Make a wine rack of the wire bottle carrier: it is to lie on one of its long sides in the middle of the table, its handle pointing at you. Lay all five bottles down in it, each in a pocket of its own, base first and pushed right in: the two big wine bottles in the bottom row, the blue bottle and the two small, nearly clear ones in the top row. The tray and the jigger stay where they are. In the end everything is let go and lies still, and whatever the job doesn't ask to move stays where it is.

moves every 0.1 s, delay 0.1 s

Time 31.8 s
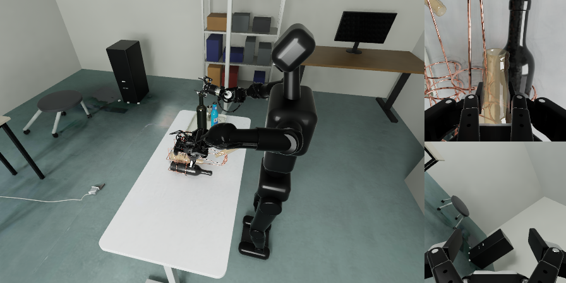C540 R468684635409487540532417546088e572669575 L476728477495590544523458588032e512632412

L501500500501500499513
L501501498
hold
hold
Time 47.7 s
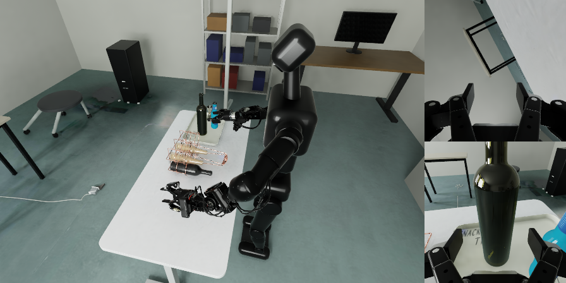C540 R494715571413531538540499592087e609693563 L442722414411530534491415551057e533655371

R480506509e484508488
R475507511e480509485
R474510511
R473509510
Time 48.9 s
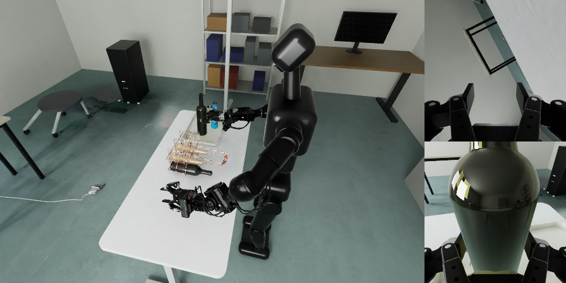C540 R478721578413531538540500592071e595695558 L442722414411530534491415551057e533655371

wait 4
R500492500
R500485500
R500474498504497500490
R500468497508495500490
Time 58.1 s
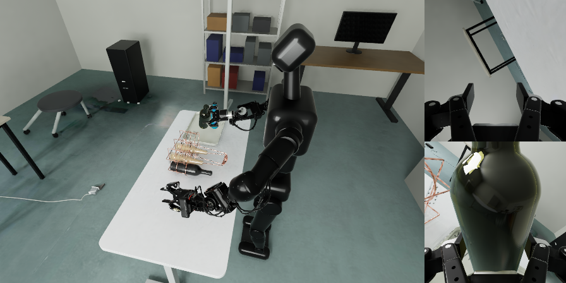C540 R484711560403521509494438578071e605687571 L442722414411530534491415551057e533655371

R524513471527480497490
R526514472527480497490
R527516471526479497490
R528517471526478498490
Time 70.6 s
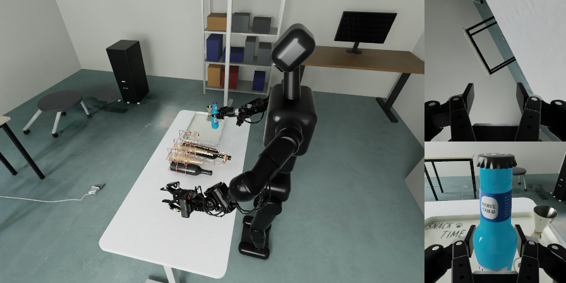C540 R500724596408528528529499596054e613674582 L442722414411530534491415551057e533655371

R500470489516487497490
R501478480523481496490
R503486471525478496490
R504488467525477496490
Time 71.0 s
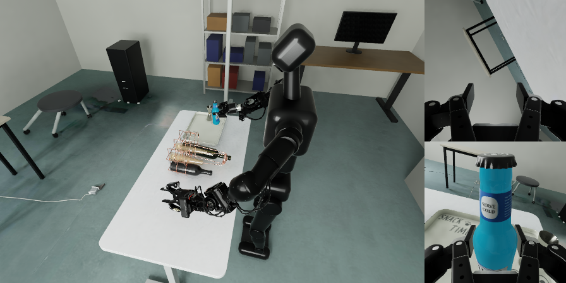C540 R501716588405528514507473596054e615666586 L442722414411530534491415551057e533655371

R505491461524476497490
R505492458523476499490
R506495455522475501490
R506496453522475502490
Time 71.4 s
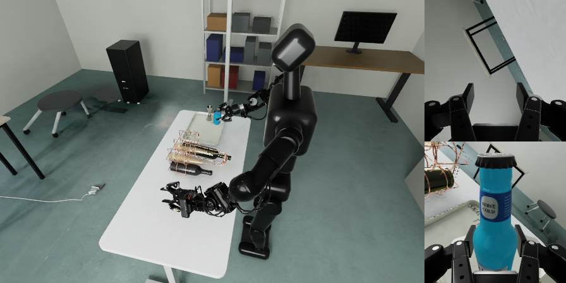C540 R505715571406532490472443577054e615659589 L442722414411530534491415551057e533655371

R506498451521474503490
R506498449520474503490
R506498449519474505490
R506497448519473506490
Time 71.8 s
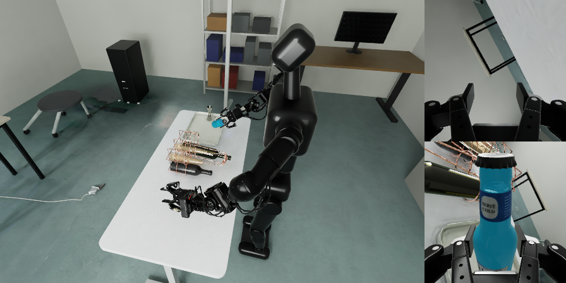C540 R509717550414538466451423540054e612658590 L442722414411530534491415551057e533655371

R505499448518472507490
R504498448517472508490
R502499451516472509490
R501499451516472510490
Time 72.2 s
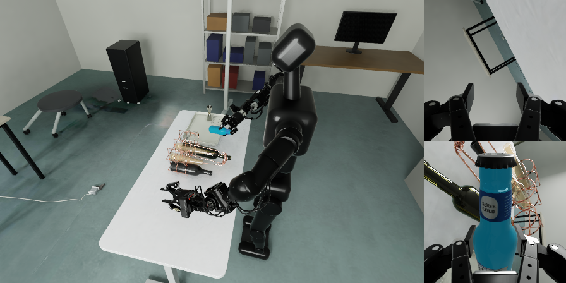C540 R514720529429544444450414495054e606659590 L442722414411530534491415551057e533655371

R497500458516473511490
R494500462515474511490
R489500473514478510490
R488500479512481509490
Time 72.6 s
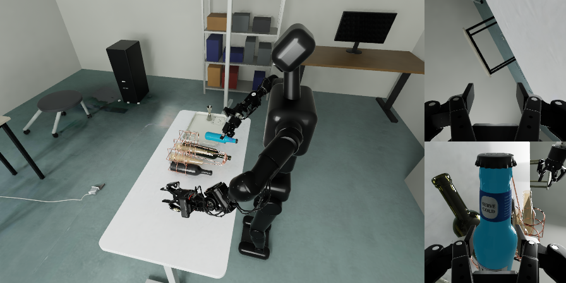C540 R515723513448552432470414458054e596663588 L442722414411530534491415551057e533655371

R488499488508487507490
R491497491505491505490
R494496495502496503490
R496495497
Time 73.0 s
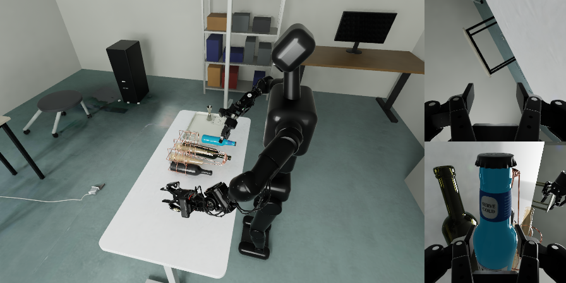C540 R512724509456556430485418444054e588664586 L442722414411530534491415551057e533655371

R497496499
R498496498
R498496498
R498496498
R498496498
R499497499
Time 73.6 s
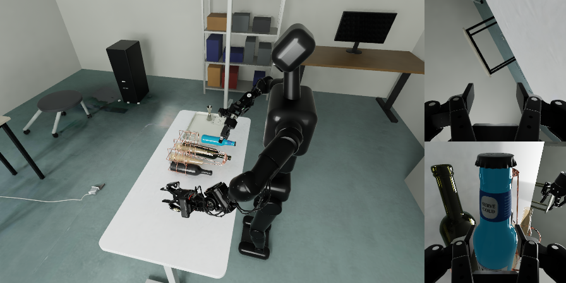C540 R512724508456556430486418444054e588664586 L442722414411530534491415551057e533655371

R499498499
hold
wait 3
R494503501
R487505501500499501490
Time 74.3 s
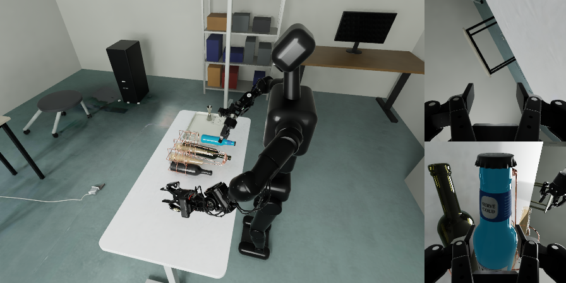C540 R511723508456555429486418445054e587664585 L442722414411530534491415551057e533655371

R478506503
R473506504
R466504507
R462502509
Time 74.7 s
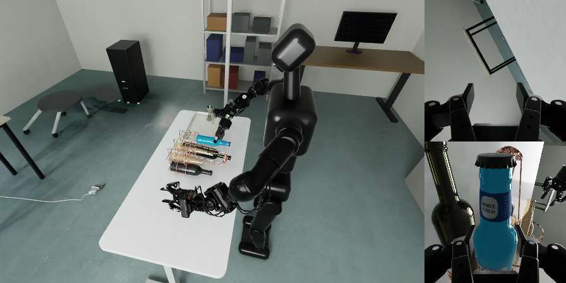C540 R502725510456555429487418445054e581666582 L442722414411530534491415551057e533655371

R461501510
R462501509
R467504507
R471506506
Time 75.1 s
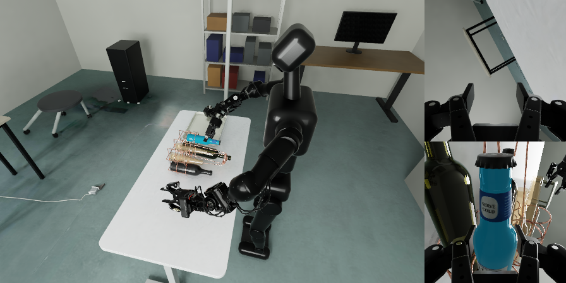C540 R487726514456555429487418444054e570667575 L442722414411530534491415551057e533655371

R481505503
R487502502
R492501501
R494501502
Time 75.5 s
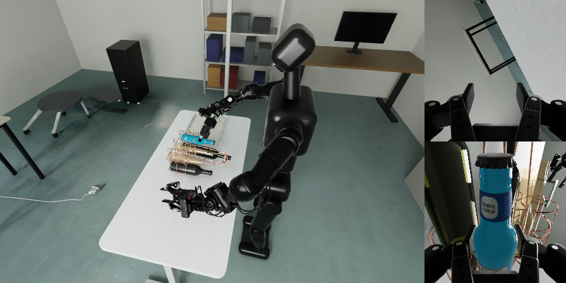C540 R480727515456555429488418445054e564667569 L442722414411530534491415551057e533655371

R497501501501500500514
R499501501501500500510e497495500
R499501502501500500507
R500503504
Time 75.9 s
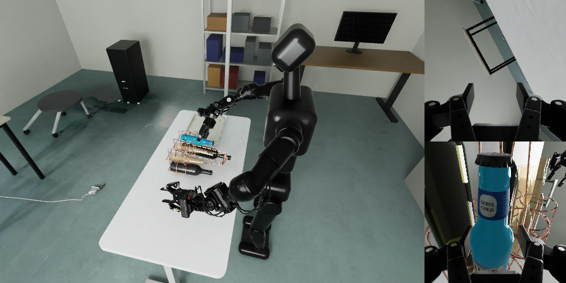C540 R478727514456554428488417445063e562666568 L442722414411530534491415551057e533655371

R501503504
R502503502
R501502501
R501502501
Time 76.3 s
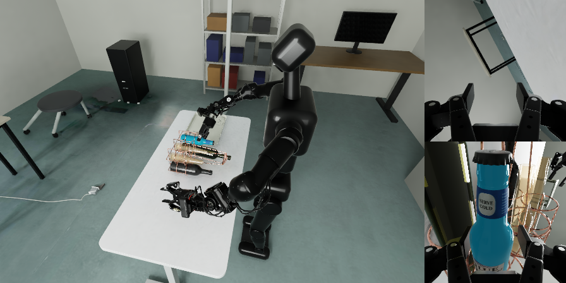C540 R478727515456555429488418444063e562666568 L442722414411530534491415551057e533655371

hold
hold
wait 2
R503496506
R507491511
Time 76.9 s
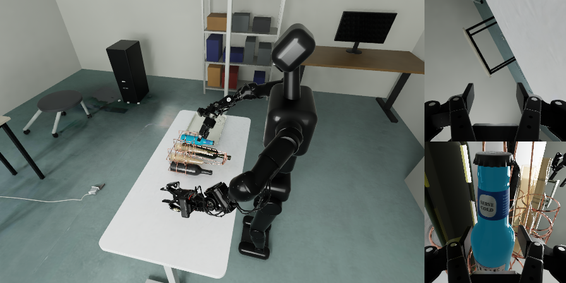C540 R479727515456555429488418444063e563665569 L442722414411530534491415551057e533655371

R514484524501501500511
R520479533501501501511
R524485550507503504507
R526493562513505505500e539472533
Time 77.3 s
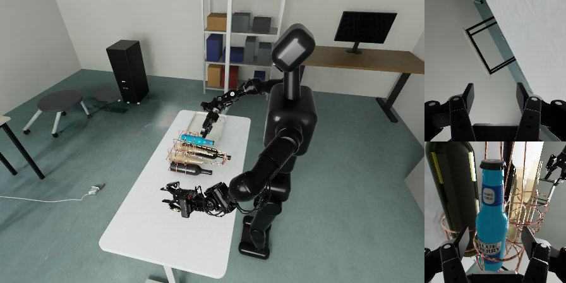C540 R484720525454555430489419442073e570660578 L442722414411530534491415551057e533655371

R529499570515508504500e542471529
R528499572516509505500
R529502570516509504500
R530504567516509503500
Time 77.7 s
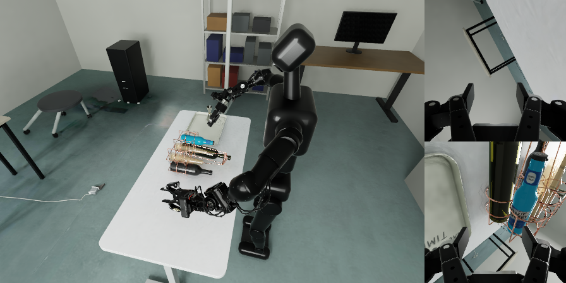C540 R494719551443564448489432428074e586650589 L442722414411530534491415551057e533655371

R525503556514508502500
R522502545511507501500
R515501530507505501500
R511502521505503500500
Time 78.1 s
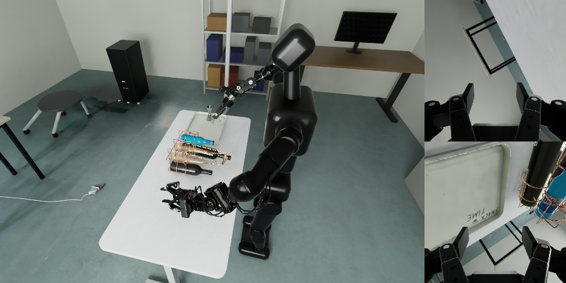C540 R502719572436569466483445418074e597644592 L442722414411530534491415551057e533655371

R506502509
R503501503
hold
hold
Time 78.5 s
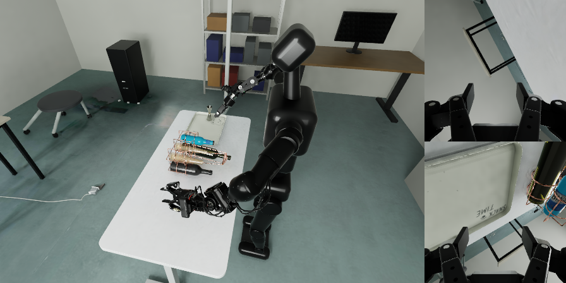C540 R504720576435570470482447417074e599643593 L442722414411530534491415551057e533655371

R501502500
R501502500
hold
hold
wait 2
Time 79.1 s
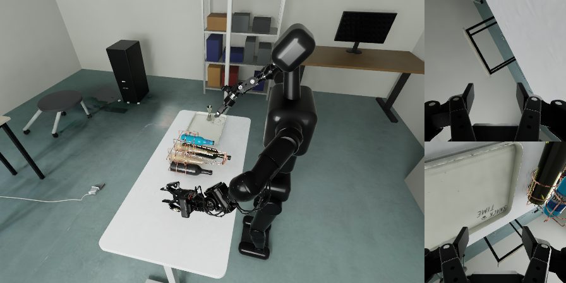C540 R505720576435570470482447417074e599643593 L442722414411530534491415551057e533655371

hold
hold
hold
hold
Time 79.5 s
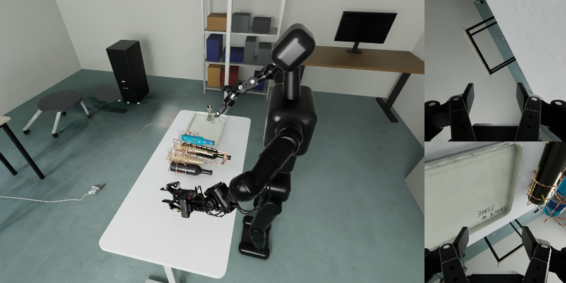C540 R505720576435570470482447417074e599643593 L442722414411530534491415551057e533655371

hold
hold
hold
hold
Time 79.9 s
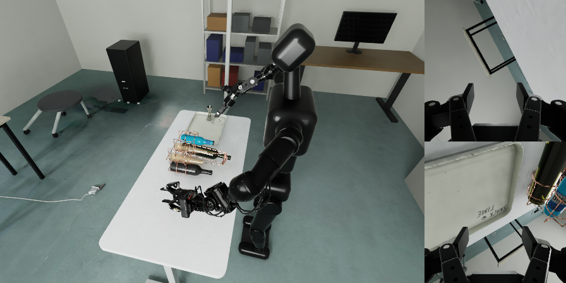C540 R505720576435570470482447417074e599643593 L442722414411530534491415551057e533655371

done
